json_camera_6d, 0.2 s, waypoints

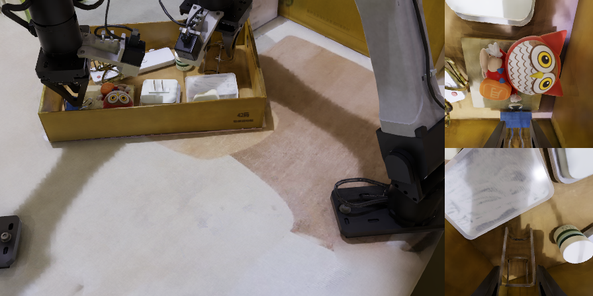R -7 -174 822, 3 62 78, -91 -31 28, 41. L -227 -86 743, -1 64 76, 9 76 -64, 27. Camera 566, -1 -64 -77
{"right": {"position": [-0.007, -0.174, 0.822], "rotation": [-0.417, 0.720, -0.554, -0.908, -0.307, 0.284], "gripper": 0.041}, "left": {"position": [-0.227, -0.086, 0.743], "rotation": [0.996, -0.065, 0.065, 0.092, 0.762, -0.641], "gripper": 0.027}}

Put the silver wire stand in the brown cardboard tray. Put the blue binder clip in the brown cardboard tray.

{"right": {"position": [-0.002, -0.189, 0.794], "rotation": [-0.460, 0.700, -0.546, -0.887, -0.338, 0.315], "gripper": 0.041}, "left": {"position": [-0.234, -0.094, 0.712], "rotation": [0.990, -0.093, 0.104, 0.139, 0.745, -0.652], "gripper": 0.027}}
